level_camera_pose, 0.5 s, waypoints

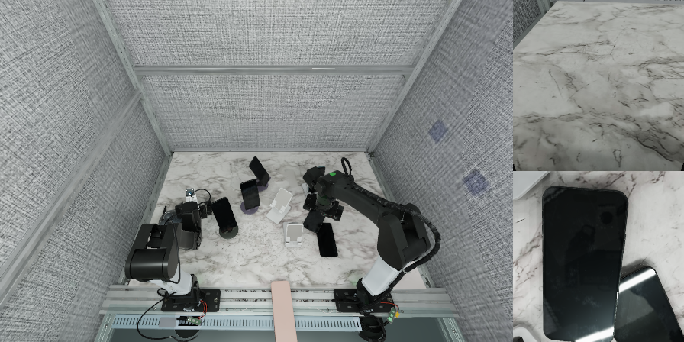R 263 785 423, 17 98 10, 88 -11 -45, 98. L -282 810 495, -24 40 89, 97 8 23, 98. Camera 876, -1 77 64, 100 1 0
R566696356517598510588489455098 L429702374476540589597508523098

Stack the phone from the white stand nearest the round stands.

R566708365519598507584487448098
